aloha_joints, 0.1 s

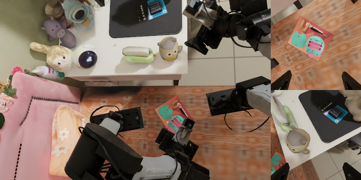R joints 6 60 37 -36 -30 -36, 241 -117 314, 38 55 -74, 78 -62 -6, 95. L joints -128 102 43 -35 -19 -89, -98 10 159, 30 -14 -94, -61 -78 -8, 95. Camera -2 2 905, 15 18 -97, -18 -96 -21
[-2.226, 1.786, 0.745, -0.607, -0.326, -1.562, 1.00, 0.110, 1.055, 0.642, -0.621, -0.531, -0.621, 1.00]

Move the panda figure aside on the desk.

[-2.372, 1.966, 0.695, -0.475, -0.486, -1.772, 1.00, 0.158, 1.018, 0.518, -0.508, -0.624, -0.702, 1.00]
